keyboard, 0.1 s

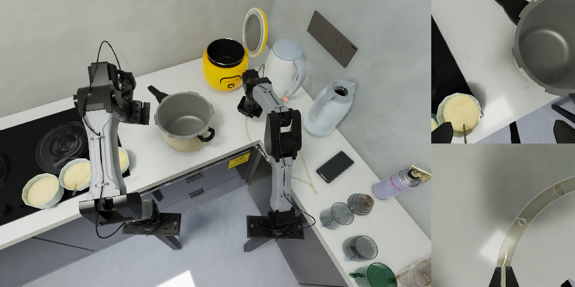R 170 872 637, 4 98 19, 89 5 -45, 6. L -251 628 453, 1 88 47, 100 1 -5, 92. Camera 934, 2 87 49, 100 -2 0

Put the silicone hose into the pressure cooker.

R> d3 r21 s4 i3 j2 x6 L> a7 r1 s4
